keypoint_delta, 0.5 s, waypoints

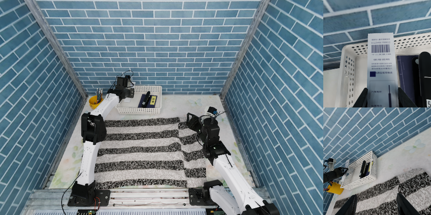R 171 628 467, -21 28 94, 79 61 -1, 60. L -233 734 775, 7 64 77, 99 5 -13, 42. Camera 871, 0 76 65, 100 0 0

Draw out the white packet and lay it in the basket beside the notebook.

R500500500496497500504503500 L499555520490524477510529472
